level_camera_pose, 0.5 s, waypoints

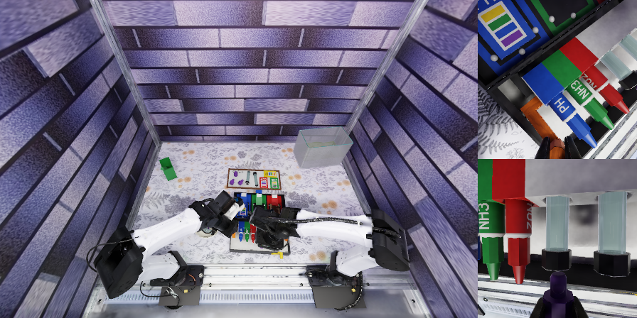R 95 808 235, -24 97 -3, 96 23 -16, 21. L -19 803 296, 45 89 8, 72 -31 -62, 14. Camera 886, 0 76 65, 100 0 0
R524702309476597497596523484021 L495701324545589508572469438014

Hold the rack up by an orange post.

R524703309476597497596523484009 L495701324545589508572469438000
